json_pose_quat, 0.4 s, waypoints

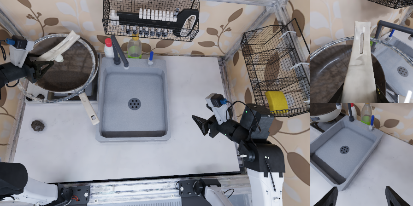R 299 -241 307, 63 46 -62, 58 -81 0, 73. L 501 334 301, 68 -59 -44, -64 -77 4, 39. Camera 143 9 862, 32 -13 -94, -4 -99 12
{"right": {"position": [0.299, -0.241, 0.307], "rotation": [0.135, -0.858, -0.274, -0.413], "gripper": 0.073}, "left": {"position": [0.501, 0.334, 0.301], "rotation": [0.195, 0.802, -0.278, 0.492], "gripper": 0.039}}

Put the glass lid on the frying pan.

{"right": {"rotation": [0.135, -0.858, -0.274, -0.412], "gripper": 0.074}, "left": {"position": [0.556, 0.347, 0.272], "rotation": [0.145, 0.827, -0.223, 0.496], "gripper": 0.000}}
